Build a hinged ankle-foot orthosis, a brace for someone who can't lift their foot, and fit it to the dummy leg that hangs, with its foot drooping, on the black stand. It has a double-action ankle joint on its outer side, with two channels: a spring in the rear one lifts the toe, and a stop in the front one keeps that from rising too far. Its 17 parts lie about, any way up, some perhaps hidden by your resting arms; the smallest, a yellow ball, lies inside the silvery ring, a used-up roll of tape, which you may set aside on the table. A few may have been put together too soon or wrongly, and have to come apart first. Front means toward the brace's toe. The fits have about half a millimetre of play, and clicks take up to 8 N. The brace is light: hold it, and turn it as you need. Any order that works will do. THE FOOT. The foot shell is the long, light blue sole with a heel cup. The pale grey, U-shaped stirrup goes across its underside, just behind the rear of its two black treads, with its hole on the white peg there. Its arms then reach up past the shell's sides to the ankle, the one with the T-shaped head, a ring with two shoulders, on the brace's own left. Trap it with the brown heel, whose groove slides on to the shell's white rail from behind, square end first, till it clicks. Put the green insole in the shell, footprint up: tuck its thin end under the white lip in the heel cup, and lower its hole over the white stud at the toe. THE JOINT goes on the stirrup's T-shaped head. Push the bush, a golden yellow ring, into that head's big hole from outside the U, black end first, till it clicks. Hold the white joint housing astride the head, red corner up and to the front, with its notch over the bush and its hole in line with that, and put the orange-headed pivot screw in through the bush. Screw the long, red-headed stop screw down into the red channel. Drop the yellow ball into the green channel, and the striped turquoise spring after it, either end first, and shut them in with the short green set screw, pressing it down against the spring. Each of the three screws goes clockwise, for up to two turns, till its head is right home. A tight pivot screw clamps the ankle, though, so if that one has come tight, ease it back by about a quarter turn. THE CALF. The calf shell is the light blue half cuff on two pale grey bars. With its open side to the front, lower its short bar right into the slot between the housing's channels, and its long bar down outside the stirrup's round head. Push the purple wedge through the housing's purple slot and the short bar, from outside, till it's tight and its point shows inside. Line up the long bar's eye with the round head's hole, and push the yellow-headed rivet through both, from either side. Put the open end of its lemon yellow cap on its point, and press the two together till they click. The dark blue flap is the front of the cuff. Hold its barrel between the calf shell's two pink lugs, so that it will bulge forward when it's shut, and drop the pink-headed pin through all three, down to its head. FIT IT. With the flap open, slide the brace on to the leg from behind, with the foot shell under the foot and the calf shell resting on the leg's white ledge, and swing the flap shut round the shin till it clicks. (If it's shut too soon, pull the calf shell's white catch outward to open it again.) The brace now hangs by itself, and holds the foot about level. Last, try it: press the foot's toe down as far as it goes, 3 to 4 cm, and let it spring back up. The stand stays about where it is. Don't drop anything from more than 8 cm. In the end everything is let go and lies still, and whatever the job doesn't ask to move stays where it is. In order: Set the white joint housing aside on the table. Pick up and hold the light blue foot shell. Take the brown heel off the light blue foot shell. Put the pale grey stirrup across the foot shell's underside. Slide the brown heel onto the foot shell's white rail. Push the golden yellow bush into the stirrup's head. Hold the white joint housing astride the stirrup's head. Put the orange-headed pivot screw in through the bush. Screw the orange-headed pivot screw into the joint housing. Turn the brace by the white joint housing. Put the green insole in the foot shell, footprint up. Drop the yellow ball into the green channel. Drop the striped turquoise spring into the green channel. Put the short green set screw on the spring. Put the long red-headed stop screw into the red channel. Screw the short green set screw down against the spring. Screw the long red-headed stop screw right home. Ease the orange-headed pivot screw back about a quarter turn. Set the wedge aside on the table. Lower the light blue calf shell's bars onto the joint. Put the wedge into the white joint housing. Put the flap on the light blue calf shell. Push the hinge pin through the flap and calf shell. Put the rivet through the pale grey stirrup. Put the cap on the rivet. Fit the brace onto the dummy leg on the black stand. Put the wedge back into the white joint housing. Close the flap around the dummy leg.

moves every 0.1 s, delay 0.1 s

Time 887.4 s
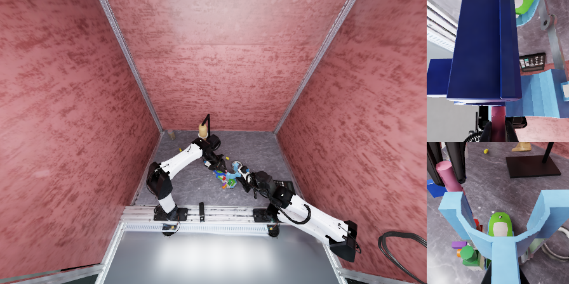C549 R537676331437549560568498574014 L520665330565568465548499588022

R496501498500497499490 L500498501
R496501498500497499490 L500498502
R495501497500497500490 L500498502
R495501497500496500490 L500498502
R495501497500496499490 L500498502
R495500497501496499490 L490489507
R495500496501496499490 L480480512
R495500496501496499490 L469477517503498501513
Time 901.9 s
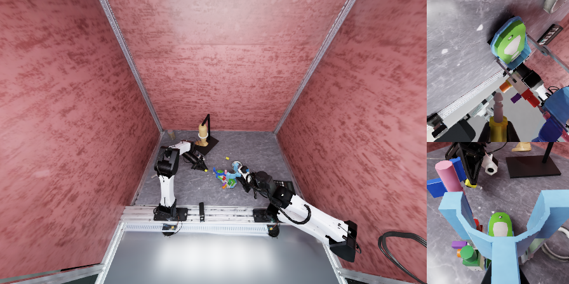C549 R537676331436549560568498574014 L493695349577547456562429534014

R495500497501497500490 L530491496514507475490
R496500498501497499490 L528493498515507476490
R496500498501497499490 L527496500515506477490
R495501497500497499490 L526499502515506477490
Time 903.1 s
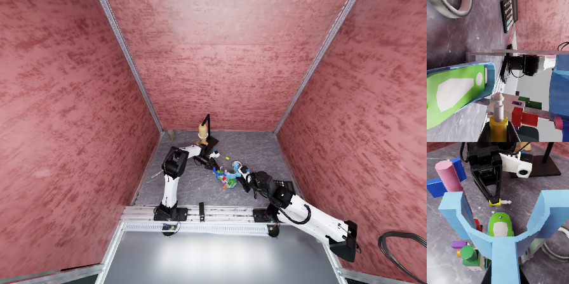C549 R537676331436549560568498574014 L514696349585531457523405479014

R495501497500497499490 L514504492497500493490
R495501497501497499490 L513500494497500493490
R495501497501496499490 L511496496497500493490
R496500498501497499490 L511496493496500493490
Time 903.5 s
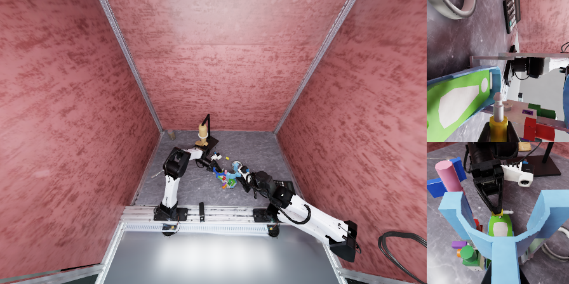C549 R537676331436549560568498574014 L517699348585530457523405478014

R495501497500497499490 L511496490496500494490
R495500497501496499490 L510496490496500494490
R495500497501497500490 L511493491497501493490
R495500497501497499490 L509490494498501493490
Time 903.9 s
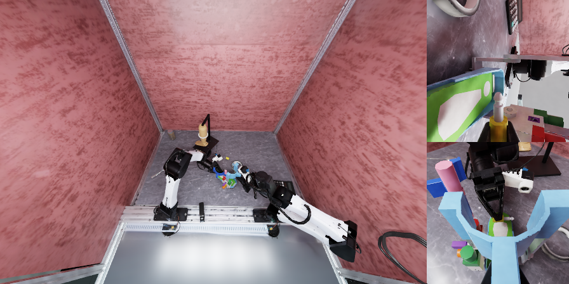C549 R537676331436549560568498574014 L520702347585530457523405480014

R495501497501497499490 L506489494498501493490
R495500498501497500490 L503489493497501494490
R496501498500497499490 L502489493497502494490
R495500497501497499490 L502489493497502494490
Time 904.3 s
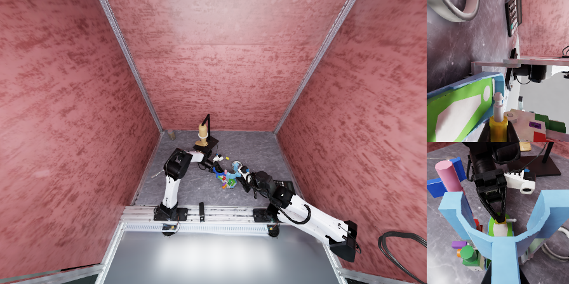C549 R537676331436549560568498574014 L521702347586530458523405480014

R495500497501497500490 L502489492497502494490
R495500497501497500490 L502490493497502495490
R495501497501497499490 L501493494498502496490
R495501497500497499490 L500496497498501497490
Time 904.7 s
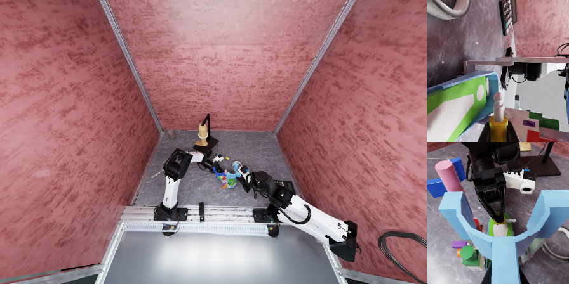C549 R537676331436549560568498574014 L521700345586525456519404481014

R496500498501497499490 L499498499
R496500498501497499490 L499500500
R495500497501497500490
R495501497500497499490 L499502500
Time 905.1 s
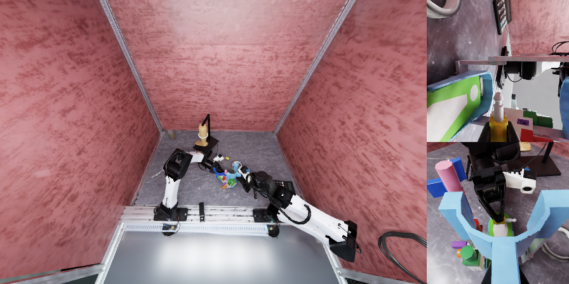C549 R537676331436549560568498574014 L521699345587523456517403482014

R495501497501497499490 L499502501
R495501497501497499490 L499502501
R496500497501497500490 L500502501
R496500498500497499490
